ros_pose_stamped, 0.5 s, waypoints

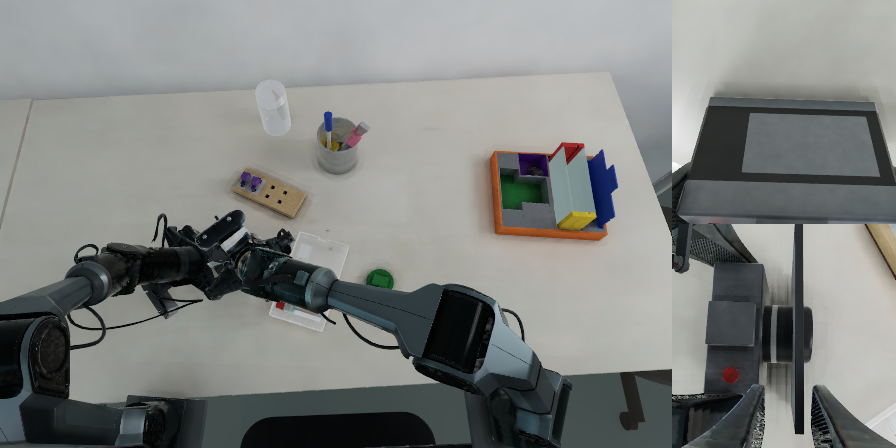R 269 151 97, 39 30 -87, 59 -80 -1, 26. L 287 212 47, 30 -44 -85, 82 58 -1, 92. Camera 10 -5 860, 39 -1 -92, -5 -100 -1
right_pose: {position: {x: 0.2690, y: 0.1505, z: 0.0975}, orientation: {x: -0.919, y: -0.301, z: -0.241, w: 0.087}}
right_gripper: {position: 0.0264}
left_pose: {position: {x: 0.2875, y: 0.2118, z: 0.0473}, orientation: {x: 0.441, y: 0.854, z: -0.130, w: 0.245}}
left_gripper: {position: 0.0919}

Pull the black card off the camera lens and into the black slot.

right_pose: {position: {x: 0.2734, y: 0.1487, z: 0.0957}, orientation: {x: -0.917, y: -0.301, z: -0.247, w: 0.085}}
right_gripper: {position: 0.0000}
left_pose: {position: {x: 0.2854, y: 0.2130, z: 0.0432}, orientation: {x: 0.441, y: 0.856, z: -0.127, w: 0.237}}
left_gripper: {position: 0.0517}
